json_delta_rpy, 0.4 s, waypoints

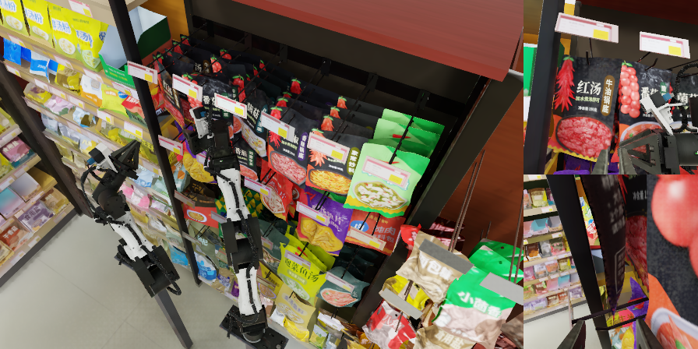R 341 220 1408, 27 95 -14, 95 -28 -10, 39. L 165 275 1466, 86 -8 50, -14 -99 8, 9. Camera -302 -446 2273, 54 33 -77, 52 -85 0

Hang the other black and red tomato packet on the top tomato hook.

{"right": {"position": {"x": -68.3, "y": -41.6, "z": 10.0}, "rotation": {"roll": 0.9, "pitch": -6.0, "yaw": -15.9}}, "left": {"position": {"x": 0.5, "y": -0.1, "z": 0.0}, "rotation": {"roll": 0.6, "pitch": -0.3, "yaw": 0.4}, "grip": 0.11}}
